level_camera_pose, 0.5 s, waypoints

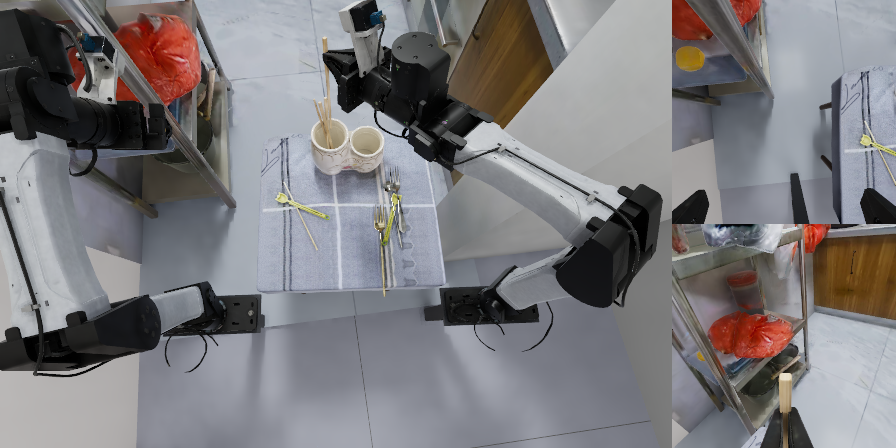R -7 468 436, -70 19 69, 71 12 69, 5. L -322 495 313, -3 89 46, 100 2 2, 95. Camera 804, 1 96 30, 100 -1 0
R498617359430519569571512569005 L420624328497589546600502502095

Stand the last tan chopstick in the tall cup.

R498640358430522568571512569000
